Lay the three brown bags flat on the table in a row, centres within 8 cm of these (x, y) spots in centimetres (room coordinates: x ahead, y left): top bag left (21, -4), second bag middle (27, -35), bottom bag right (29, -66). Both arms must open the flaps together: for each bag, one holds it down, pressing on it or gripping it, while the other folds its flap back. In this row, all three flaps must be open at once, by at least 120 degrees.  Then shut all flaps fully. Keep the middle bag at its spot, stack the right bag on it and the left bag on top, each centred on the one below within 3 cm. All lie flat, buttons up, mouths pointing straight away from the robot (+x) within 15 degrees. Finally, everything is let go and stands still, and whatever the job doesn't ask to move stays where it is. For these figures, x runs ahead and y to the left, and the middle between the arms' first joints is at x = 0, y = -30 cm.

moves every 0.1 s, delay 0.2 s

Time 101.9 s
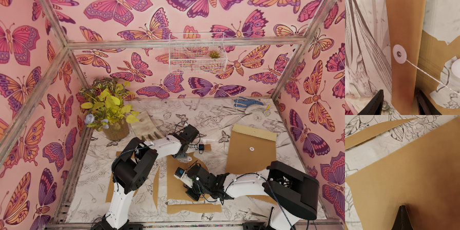C551 R510723325448581529549500587000 L504720373498589546501546411049

R504513498498499498500 L499491514
R504513498498499498500 L499488512
R504513498498499498500 L500485512
R504513498498500497500 L501484513
R504513498498500497500 L501486515
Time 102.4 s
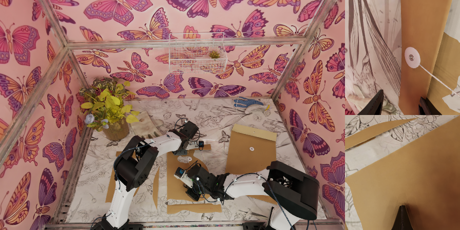C551 R510723325448580529549500587000 L504719378497589546501546411049

R504513498498500497500 L500489515
R504513498498499497500 L500491517
R504513498498499497500 L500493517
R504513498498499497500 L501493518
R504513498498500497500 L501492519
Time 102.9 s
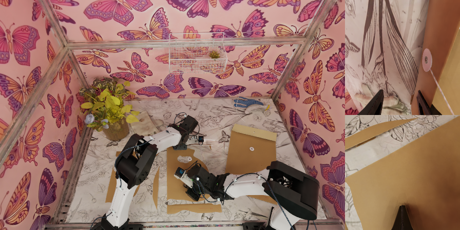C551 R510723325448580529549500587000 L503717383496588546502547411049

R504513498498500497500 L501493519
R504513498498499497500 L501495519
R504513498498499497500 L501495514
R504513497498499497500 L501495508
R504498498498500497500 L501494504
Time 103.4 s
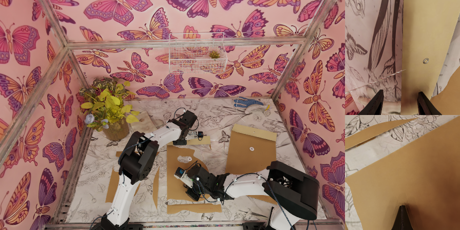C551 R510723325448580529549500587000 L503717390496589546502546411049

R504483498498500497500 L502493503
R504471497498499497500 L502493503
R500467500 L502494503
R489459506502500505500 L502494503
R478451513505500511500 L501497501
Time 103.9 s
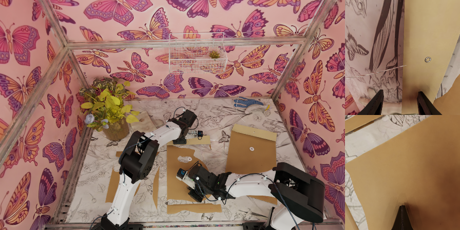C551 R515723322457587524549500587000 L503717391496589546501546411049

R470445517508500515500
R467444519509500517500
R466447519509500517500
R466450519509500517500
R466452519509500517500
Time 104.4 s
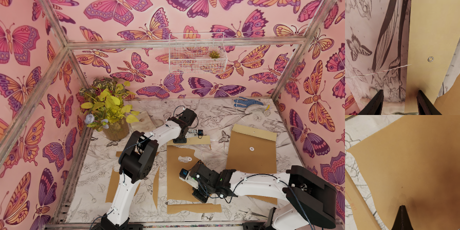C551 R520718319464591520548500587000 L504715391497589546501546411049

R466452519509500518500
R465451520510500518500
R464450520510500519500
R464452520510500519500
R464455520510500519500
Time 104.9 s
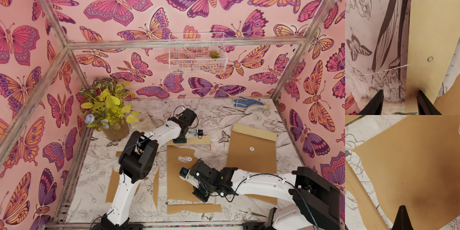C551 R520715319465592519549500587000 L504716391497589546501546411049

R464458520510500519500
R464459520510500519500
R463459520510500519500
R463458521510500520500
R466462519510500518500
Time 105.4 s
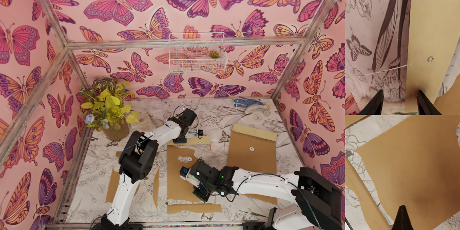C551 R520713319465592519549500587000 L504716391497589546501546411049

R472472515508500515500
R480483512506500511500
R485490509504500508500
R489493506503500506500
R492495505502500504500
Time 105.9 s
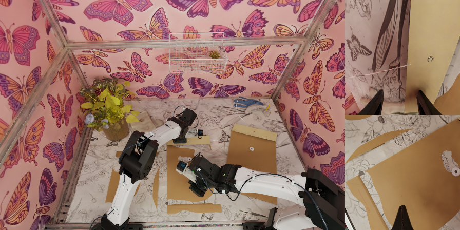C551 R514705323455586525549500587000 L504716391497589546501546411049

R495497503
R498499501
hold
hold
hold
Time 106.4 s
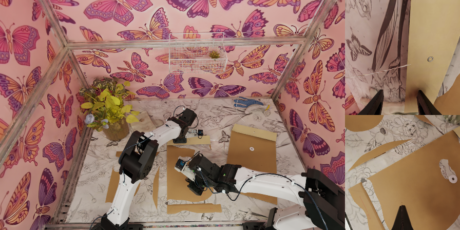C551 R511703324451583528549500587000 L504716391497589546501546411049

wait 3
R501502500
R501502500
R501502500
R486502496501498501500 L500492500
R471502493502496504500 L500484500
R458501490503495506500 L500477500
R465498493503497506500 L500476500
R463495495503498507500 L489476492498500500500
R460494496504498508500 L478477482496501500500
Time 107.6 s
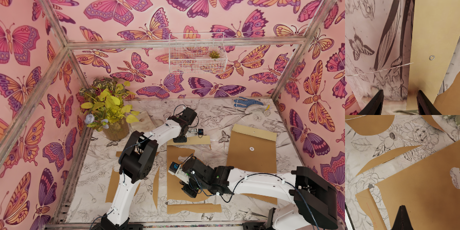C551 R503704321448582525544501590000 L504713391497589546501546411049

R454496493505497508500 L469473476495501500500
R464498494504497507500 L473472479497500499500
R466500496504498507500 L473475478497501498500
R464501497505498508500 L471483473496501498500
R458503495505497509500 L466489468494502499500
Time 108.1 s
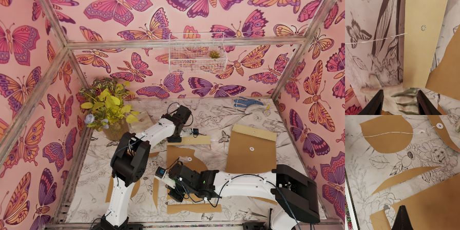C551 R489704318440577523539502592000 L496708387496591542501542409049

R463507494505496509500 L463488470495502499500
R470508497506496510500 L464487471495502498500
R476508499506496510500 L466489470495502498500
R478512498506495511500 L467495469494502498500
R481518496506493510500 L468500468493503498500
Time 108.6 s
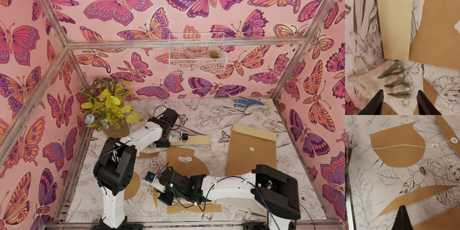C551 R476708316433571522534502594000 L482706376496593535501535407049

R487523494504494507500 L472506471492503498500
R490524494503496504500 L478508476492503498500
R493514494503497503500 L485510481493503498500
R496507495503498503500 L489512483494503498500
R499503496502498502500 L492513486497503498500
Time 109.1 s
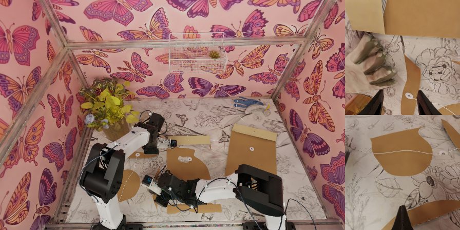C551 R470715316427565522530501595000 L470710367497596527500527404049

R501504496 L494514490499502498500
R502506496 L497515493
R503507496 L500515497
R503513496 L501514499
R502518497 L501513499
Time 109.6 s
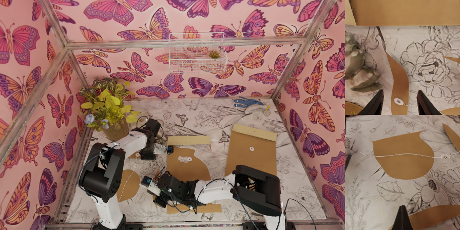C551 R469715316425563522529501596000 L467717363497597522498522403049

R501519498 L501512498
R500513499 L500511496
R498508499 L499510495
R497505500 L499510494497500499500
R497507500 L499510493497500499500
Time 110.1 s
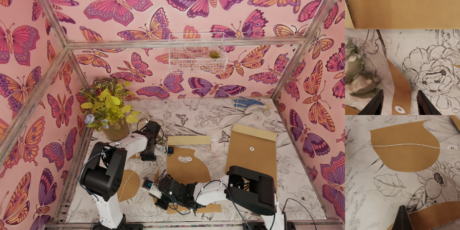C551 R470721315426564522529500596000 L467720364498597525498525403049

R498509500 L499510493497500499500
R498510500 L498511492497500499500
R498507500 L498509493497500499500
R500507499 L498508493497500499500
R502507499 L499506493497500500500
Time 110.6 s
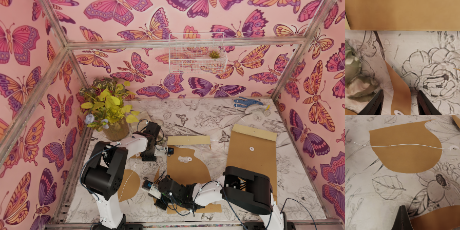C551 R469723316425562522529500596000 L467722365499597526498526403049

R502507499 L499507492496500500500
R502507499 L498507492496500500500
R502507499 L498507492496500500500
R502507499 L498506492496500500500
R503507499 L498506492496500500500
R503507499 L498506492497500500500
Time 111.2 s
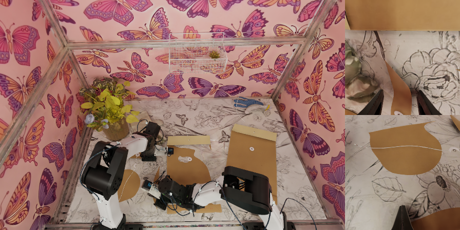C551 R468723316424561523528500596000 L467722365499597526499526403049

R503507498 L499506492497500500500
R503507498 L499506492497501501500
R503507498 L499506492497501501500
R504507498 L499506492497500501500
R504506498 L499506492497500501500
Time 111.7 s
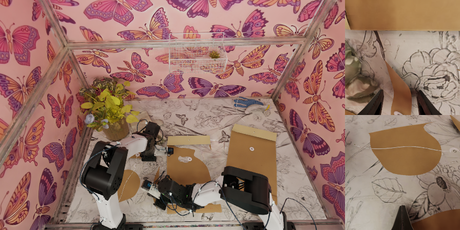C551 R468723316424561523528500596000 L467722365499597526499526403049

R504506498 L498506493497500501500
R504506498 L498506493497500501500
R504509498 L499505502497500501500
R504512499 L501505512497500501500
R504511499 L501505518
R504511499 L501504521
R505510498 L499504520
R505510498499500497500 L499504523
R505511498499500497500 L499502524504500500500
R506511498499500497500 L499500525506500500500
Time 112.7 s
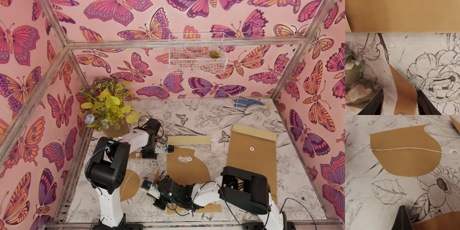C551 R467723316423560523528500596000 L468723367499598518498518402049

R505510498499500497500 L500496526508500500500
R506510498499500497500 L500493527509500501500
R506510498499500497500 L500490528509499501500
R506510498499500497500 L500486528510499501500
R506510498499500497500 L500482528510499501500
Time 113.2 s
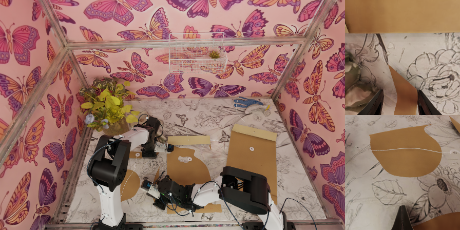C551 R467723316423560523528500596000 L468723367500599514498514401049

R506510498499500497500 L500478529511499500500
R506510498499500496500 L500473529511499500500
R506510498499500496500 L500469530512499500500
R506510498499500497500 L500464530512499500500
R506510498499500497500 L500461530513499500500
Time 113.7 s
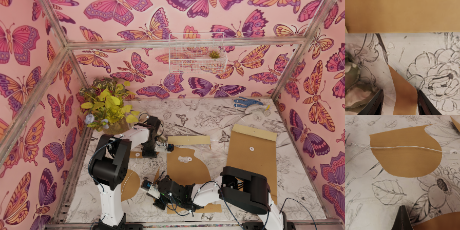C551 R467723316423560523528500596000 L468722367500599512498512401049

R506510498499500497500 L500460523513499500500
R506510498499500497500 L500459517514499500500
R506510498499500497500 L500462508514499500500
R506510498499500496500 L500466500513499500500
R506511498499500496500 L500474496510499500500
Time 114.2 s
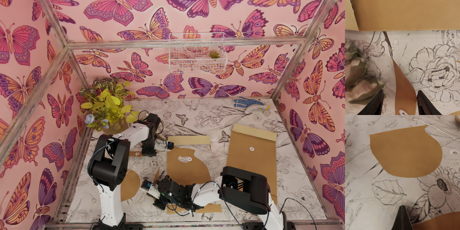C551 R467723316423560523528500596000 L467718368499599512498512401049

R506510498499500497500 L500482498515499500500
R506510498499500497500 L502484502521499500500
R506510498499500497500 L503483504524499499500
R506510498499500497500 L505477515523499498500
R506510498499500497500 L506477524523498498500
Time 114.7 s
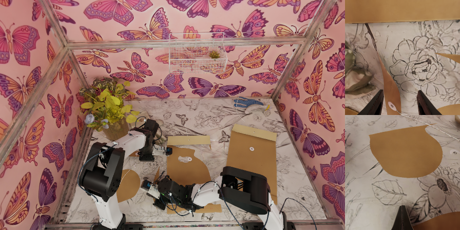C551 R467723316423560523528500596000 L465718360498598518497518402049

R506510498499500496500 L506480525522498498500
R506510498499500496500 L505483521521498498500
R506510498499500497500 L505483519521498498500
R506510499499500497500 L505479522519498498500
R506510498499500497500 L506475523517498498500
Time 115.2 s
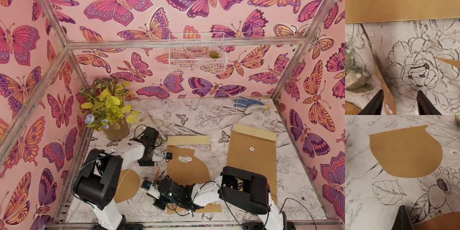C551 R467723316423560523528500596000 L465721359498595531496531405049

R506510498499500497500 L506474522515498498500
R506510498499500497500 L505475519513498498500
R506510498499500496500 L505476516511498498500
R506510498499500496500 L505476516511498498500
R506510498499500497500 L504479514509498498500
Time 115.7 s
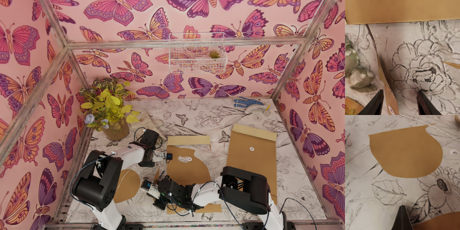C551 R467723316423560523528500596000 L466721361498593538496537407049

R506510498499500497500 L503486510506499499500
R506510498499500497500 L501492507503499499500
R506510498499500497500 L501495505
R506510498499500496500 L502496504
R506510498499500496500 L501498502
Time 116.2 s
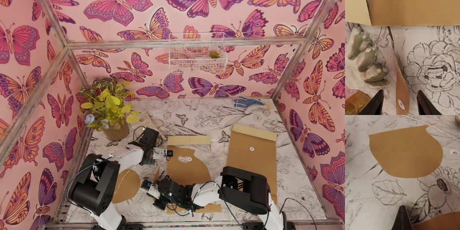C551 R467723316423560523528500596000 L467716364499590544498544410049

R506510498499500497500 L501499501
R506510498499500497500
R506510498499500497500
R506510498499500496500
R506510498499500496500
R506510498499500497500
R506510498499500497500 L499505499
R506510498499500497500 L499509500
R506510498499500497500 L499512500
R506510498499500496500 L499514499
R506510498499500496500 L498518497
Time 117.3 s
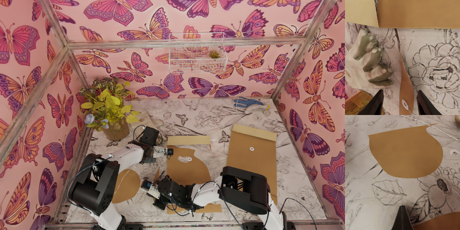C551 R467723316423559523528500596000 L467715365500589547499547411049

R506510498499500496500 L497522496497500502500
R506510498499500497500 L496526494496500502500
R506510498499500496500 L496524493496500502500
R506510498499500496500 L496520493496500502500
R506510498499500496500 L496517493496500502500
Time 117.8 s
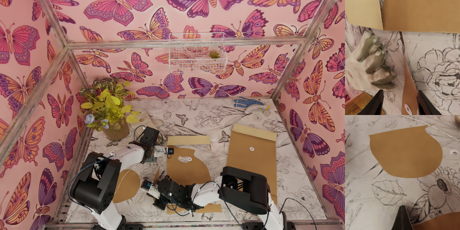C551 R467723316423559523528500596000 L468716367501587548499548413049

R506510498499500496500 L496516493496500502500
R506510498499500496500 L496517493496500502500
R506510498499500497500 L496516493496500502500
R506510498499500497500 L496514493496500502500
R506510498499500496500 L497509495
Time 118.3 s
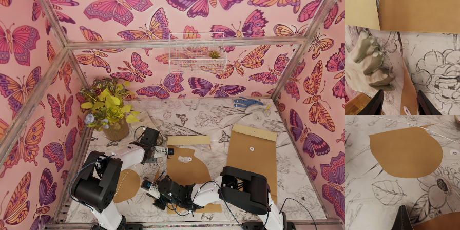C551 R467723316423559523528500596000 L468718367500588548499548412049

R506510498499500496500 L499503498
R506510498499500496500
R506510498499500496500
R506510498499500496500
R506510498499500496500
R506510498499500496500
R506511498499500496500 L499500504
R506512498499500496500 L500500509
R506512498499500496500 L500497513
R506512498499500496500 L501494516
